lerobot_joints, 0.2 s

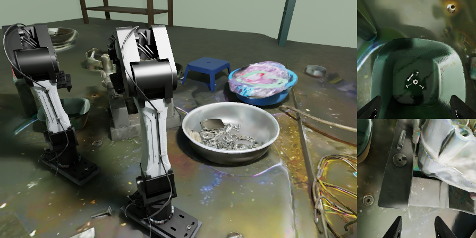R joints 54 90 75 -36 4 -7, 263 143 220, 43 47 -78, 83 -55 12, 42. L joints 61 72 53 -37 5 5, 172 466 176, 34 44 -83, 80 -59 1, 88. Camera -295 -432 565, 73 45 -52, 53 -85 0
{"right_j1.pos": 53.5, "right_j2.pos": 89.8, "right_j3.pos": 74.7, "right_j4.pos": -36.0, "right_j5.pos": 4.0, "right_j6.pos": -7.3, "right_grip.pos": 44, "left_j1.pos": 60.7, "left_j2.pos": 72.1, "left_j3.pos": 52.7, "left_j4.pos": -37.0, "left_j5.pos": 4.6, "left_j6.pos": 5.1, "left_grip.pos": 93}

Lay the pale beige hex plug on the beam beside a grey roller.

{"right_j1.pos": 48.0, "right_j2.pos": 86.8, "right_j3.pos": 73.9, "right_j4.pos": -37.7, "right_j5.pos": -1.8, "right_j6.pos": -15.4, "right_grip.pos": 44, "left_j1.pos": 60.7, "left_j2.pos": 72.1, "left_j3.pos": 52.7, "left_j4.pos": -37.0, "left_j5.pos": 4.6, "left_j6.pos": 5.1, "left_grip.pos": 92}
